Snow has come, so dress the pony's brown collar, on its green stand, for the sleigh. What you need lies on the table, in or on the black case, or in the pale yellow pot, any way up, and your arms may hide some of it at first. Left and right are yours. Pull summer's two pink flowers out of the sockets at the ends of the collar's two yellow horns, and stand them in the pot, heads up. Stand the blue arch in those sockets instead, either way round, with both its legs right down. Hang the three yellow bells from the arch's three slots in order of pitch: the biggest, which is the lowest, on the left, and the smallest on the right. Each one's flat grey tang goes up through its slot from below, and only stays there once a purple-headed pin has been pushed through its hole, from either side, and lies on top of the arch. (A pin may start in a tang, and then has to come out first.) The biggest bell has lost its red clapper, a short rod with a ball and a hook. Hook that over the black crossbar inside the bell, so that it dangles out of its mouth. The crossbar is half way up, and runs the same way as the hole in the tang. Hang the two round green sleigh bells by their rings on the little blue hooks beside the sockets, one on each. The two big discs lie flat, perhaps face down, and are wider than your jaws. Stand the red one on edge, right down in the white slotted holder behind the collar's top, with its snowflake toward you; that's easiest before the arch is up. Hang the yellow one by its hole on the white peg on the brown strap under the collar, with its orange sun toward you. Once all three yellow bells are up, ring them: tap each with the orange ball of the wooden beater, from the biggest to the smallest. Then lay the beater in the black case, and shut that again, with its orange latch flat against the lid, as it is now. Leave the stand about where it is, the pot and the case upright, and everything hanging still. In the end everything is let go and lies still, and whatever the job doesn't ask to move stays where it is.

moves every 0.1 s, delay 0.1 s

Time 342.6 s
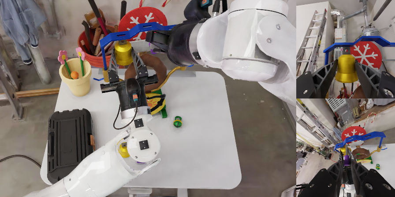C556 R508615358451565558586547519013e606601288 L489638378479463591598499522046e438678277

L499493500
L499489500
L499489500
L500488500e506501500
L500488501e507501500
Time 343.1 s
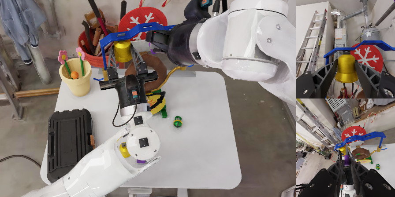C556 R508615358451565558586547519013e606601288 L489633378479463591597500522046e439678278

L500494500
hold
hold
hold
R494504503
R490507506
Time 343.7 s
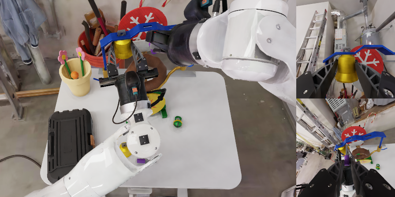C556 R507616359451565558586547520013e605601289 L489632378479464591597499522046e440678278

R489509506
R492507505
R493505504
R494504504499501501490e495508508
R495505504e495509508
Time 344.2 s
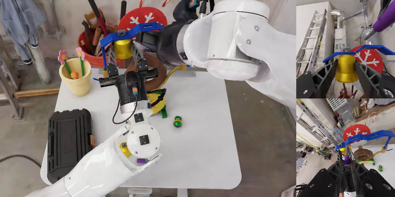C556 R503619361452566558586547519013e602602292 L489632378479464591597499522046e440678278

R494504503
R495503503
R497502502
R499502501
hold
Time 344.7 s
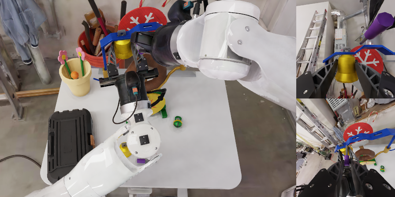C556 R501620362451565558586547519013e600604295 L489632378479464591597499522046e440678278

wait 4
R492503500
R486505499501500501490
R487506498
R490506498501499500490
R491504498
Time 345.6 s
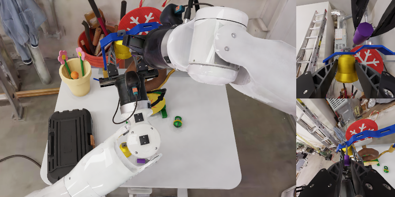C556 R496622362451564559585548519013e599604297 L489632378479464591597499522046e440678278

R492504498501500500490e495508507
R493503499e495509507
R495502498
R498500502
R498499506
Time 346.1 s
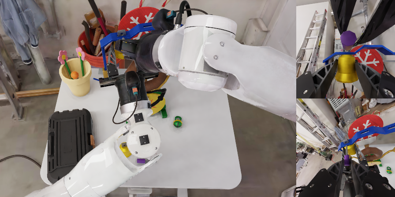C556 R493623362451563559585548520013e597606299 L489632378479464591597499522046e440678278

R498499506
R499500502
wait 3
R500501501
R500501501501500500490
R500501503
